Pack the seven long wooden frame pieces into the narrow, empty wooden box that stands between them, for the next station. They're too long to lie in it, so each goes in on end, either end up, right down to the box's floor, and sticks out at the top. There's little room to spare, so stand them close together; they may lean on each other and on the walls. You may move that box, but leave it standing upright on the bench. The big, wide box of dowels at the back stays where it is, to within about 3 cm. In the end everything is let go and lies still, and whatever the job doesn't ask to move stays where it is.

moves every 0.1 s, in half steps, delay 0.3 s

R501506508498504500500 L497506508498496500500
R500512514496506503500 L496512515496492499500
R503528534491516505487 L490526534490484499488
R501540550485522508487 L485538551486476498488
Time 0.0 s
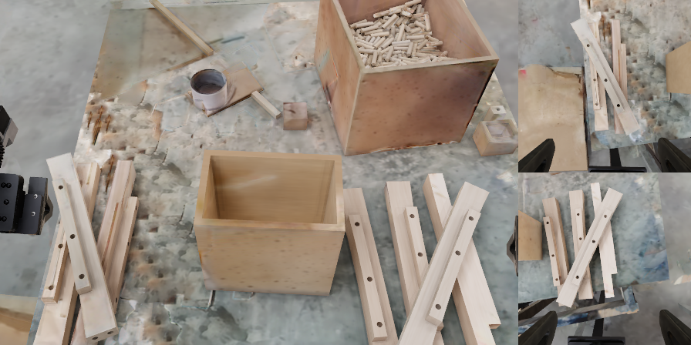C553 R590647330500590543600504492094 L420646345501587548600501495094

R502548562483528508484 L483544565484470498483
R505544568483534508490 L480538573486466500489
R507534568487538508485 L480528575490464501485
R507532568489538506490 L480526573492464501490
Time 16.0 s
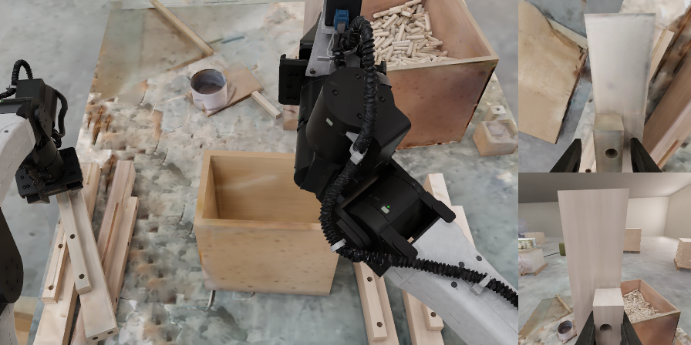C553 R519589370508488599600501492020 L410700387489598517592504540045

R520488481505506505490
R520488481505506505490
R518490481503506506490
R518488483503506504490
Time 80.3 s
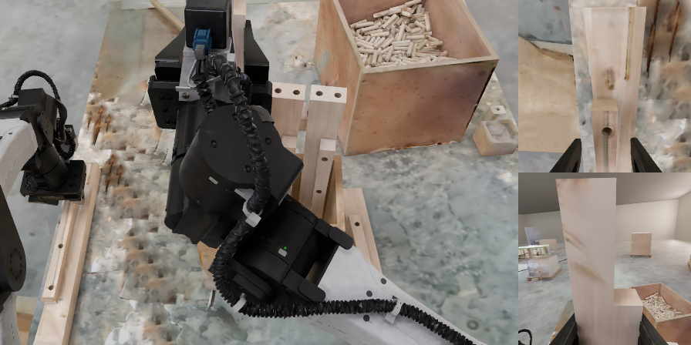C553 R488577353502482598600506499048 L411710389498599515600501504045

R498552527495502491490 L498506514
R500542518497500492490 L500504512
R513512506 L501504510
R524488501505500507490 L503504510
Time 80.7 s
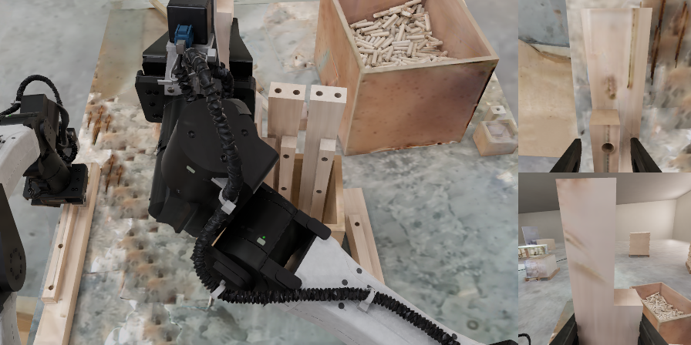C553 R485585358503486599600500497048 L411712391498598518600502504045

R530480498507500509490 L503504508
R532480496507500509490 L503504506
R532486496505500507490 L501504504
R532486496505498507490 L500504502
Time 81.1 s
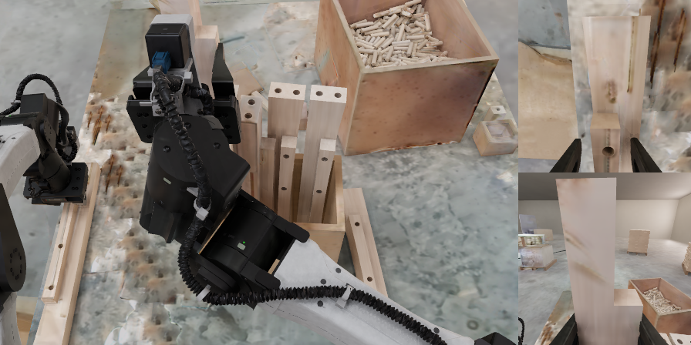C553 R483591359503487599600497497048 L411712392498598520600502504045

R532478496505498507490 L500504500
R533472493505498507490 L502504500
R531466494507498509490 L500504500
R531466494507498509490 L500504500
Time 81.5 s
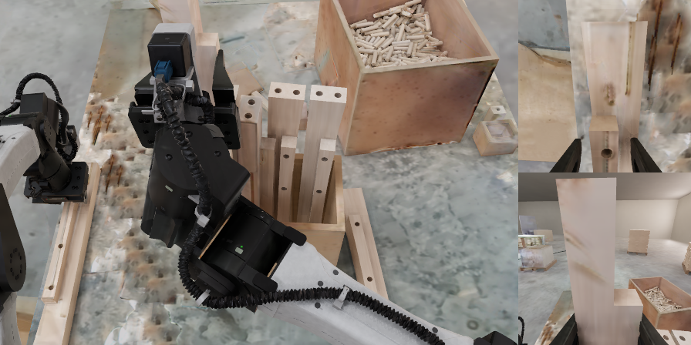C553 R483593359503487599600497497048 L411711392498598520600501504045

R529468494505498507490
R529470494505498505490
R525472494505498505490
R516482496
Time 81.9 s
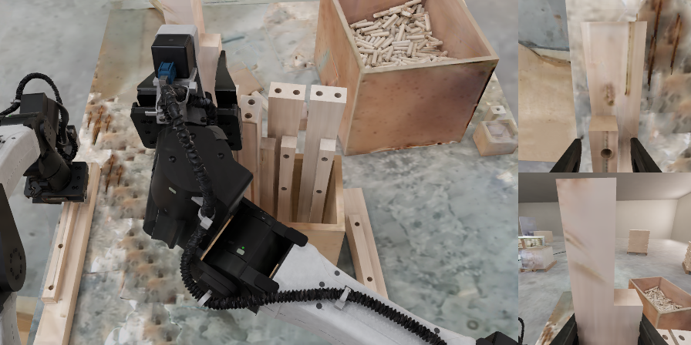C553 R483593359503487599600498497048 L411711392498598520600501504045

R502494500
R490508503
R487516506
R489516506
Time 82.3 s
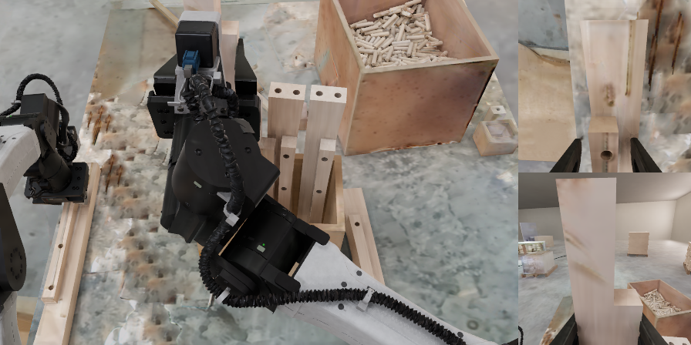C553 R488588358503484599600502497048 L411712392498598520600501504045

R491514505
R493510505
R494508503
R494508503
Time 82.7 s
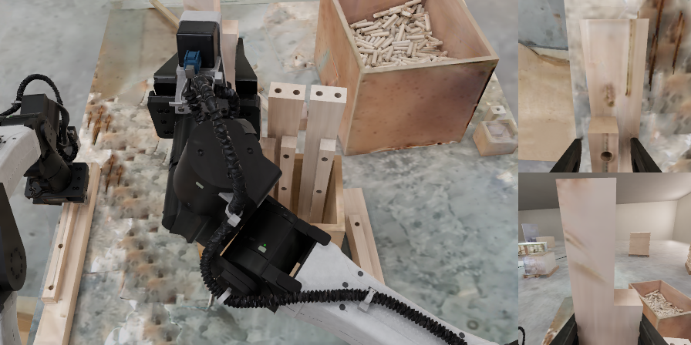C553 R488588358503484599600502498048 L411712392498598520600501504045

R494508503
R494508503
R494518503498502498490 L500498502500500500460
R494528503 L500498500500500500460
R494548503 L500498500500500500478
R498558502 L500498500500500500482
R505560495 L500498500500500500482
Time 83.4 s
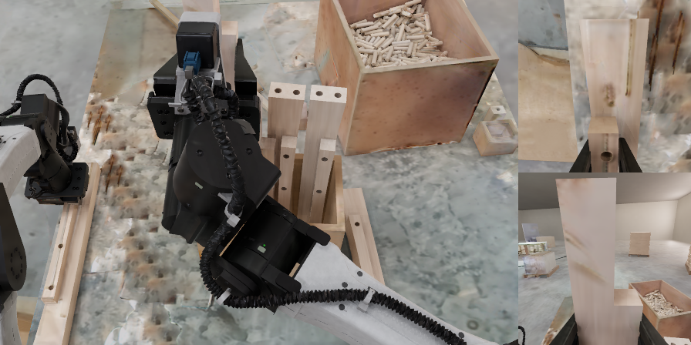C553 R487590358502484599600501498048 L411712392498598520600501504019

R517550490505504509490 L500498500500500500482
R526536482508502515490 L500484500
R532524480511502519490 L500472500
R535508477511502523490 L502442500
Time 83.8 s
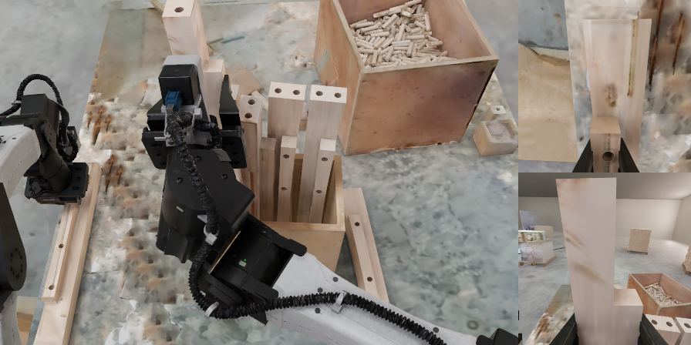C553 R483606361501489599600493498048 L411712392498598520600501504019

R533498477513502524490 L505412495504500501490
R531490478513504522490 L506404487504500499490
R530490480513504520490 L512398470508502499490
R528494480511504519490 L519382461516502500490
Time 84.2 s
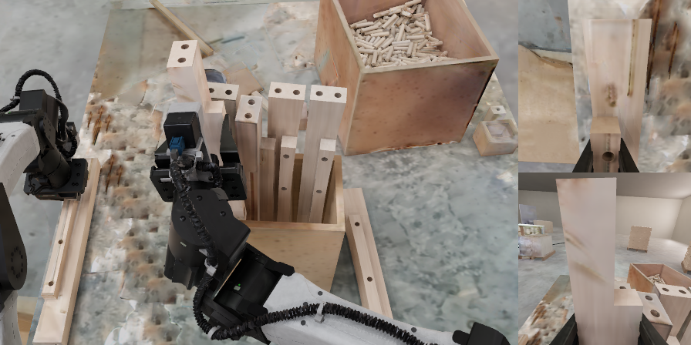C553 R483622361501490600600492498048 L411708394498598522600501504019

R526504482508504515490 L525360458524502499490
R524496483508504513490 L525374464524502499490
R522500485506504511490 L531382463526502496490
R520506485506504511490 L537398459528502496490
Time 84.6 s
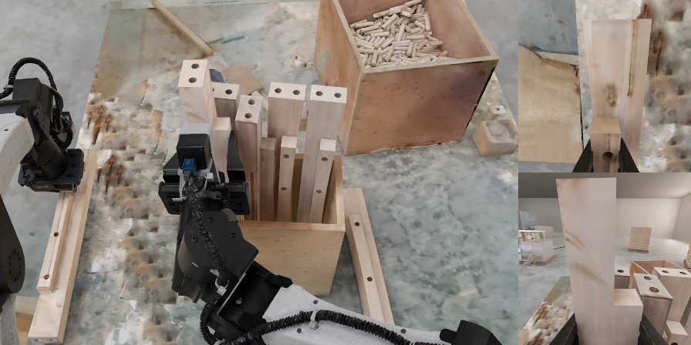C553 R485628360502488599600496498048 L411699392498597525600501504019

R518520487506504511490 L542398452532502496490
R516514488505504509490 L534402469532502498490
R513518490505504509490 L532388482540502497490
R509526493503504508490 L532384485546500496490
